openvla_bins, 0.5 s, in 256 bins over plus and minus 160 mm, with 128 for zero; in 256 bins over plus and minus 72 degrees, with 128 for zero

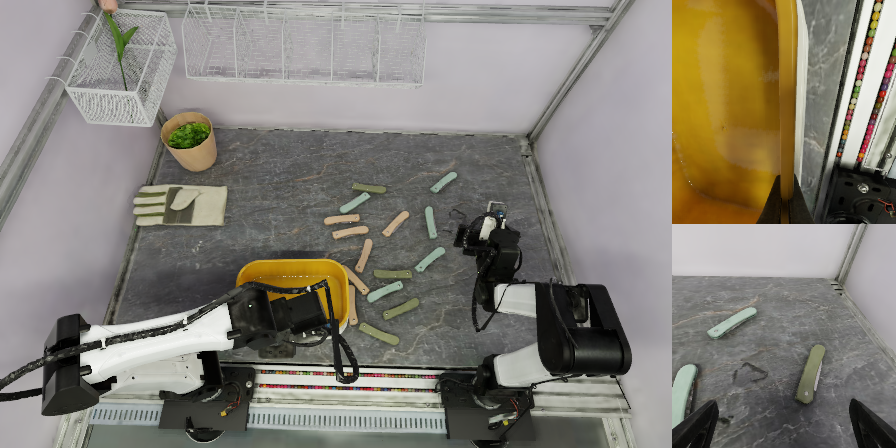R 372 3 972, 20 -60 77, 98 14 -15, 94. L -106 221 798, 6 30 95, 3 95 -30, 5. Camera 936, 2 -48 -88

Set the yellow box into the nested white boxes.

128 128 128 128 128 128 255 132 95 82 127 132 127 60
